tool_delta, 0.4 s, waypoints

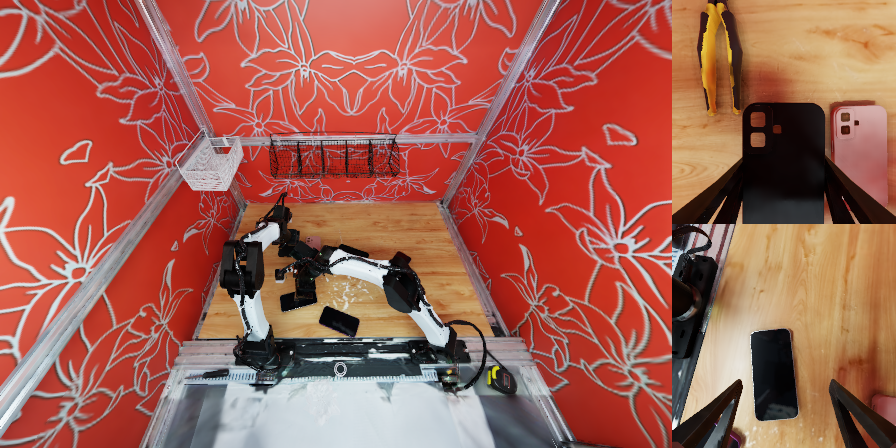R -161 788 352, -54 84 -10, -18 1 98, 93. L -229 810 591, 0 91 40, 100 0 -2, 74. Camera 867, -1 76 65, 100 1 0

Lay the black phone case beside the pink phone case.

R472486511506488491501 L489495513501496497490
